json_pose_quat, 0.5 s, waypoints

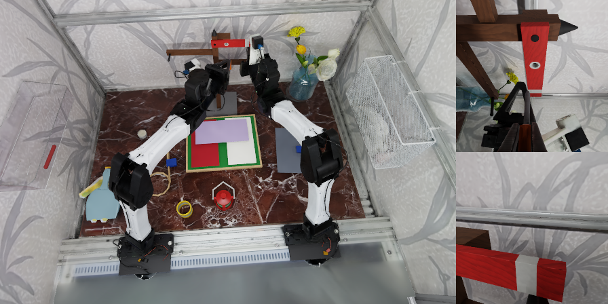R 591 -110 358, 98 20 8, 20 -98 0, 0. L 503 -30 377, 86 -51 -1, 1 -2 100, 12. Camera -135 4 987, 45 -2 -89, -7 -100 -1
{"right": {"position": [0.591, -0.110, 0.358], "rotation": [0.074, -0.673, -0.070, -0.733], "gripper": 0.000}, "left": {"position": [0.503, -0.030, 0.377], "rotation": [0.607, 0.621, 0.349, 0.353], "gripper": 0.012}}

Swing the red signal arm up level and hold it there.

{"left": {"position": [0.518, -0.028, 0.383], "rotation": [0.612, 0.618, 0.351, 0.347], "gripper": 0.000}}
